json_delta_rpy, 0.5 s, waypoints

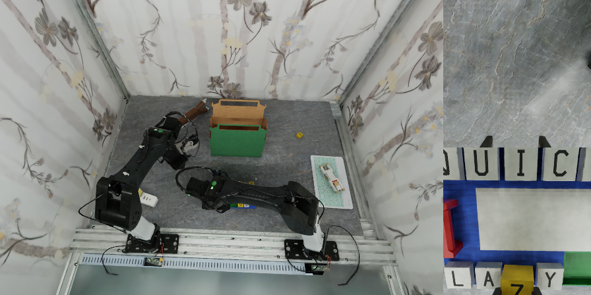R 150 63 59, 16 2 -99, 3 -100 -1, 21. L 293 221 115, 11 -13 -99, -72 -70 2, 34. Camera -122 33 974, 50 2 -86, 4 -100 0

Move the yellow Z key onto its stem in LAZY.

{"right": {"position": {"x": -0.4, "y": -0.6, "z": -4.4}, "rotation": {"roll": 0.1, "pitch": 0.0, "yaw": 0.0}, "grip": 0.00}, "left": {"position": {"x": 0.0, "y": 0.3, "z": 0.1}}}
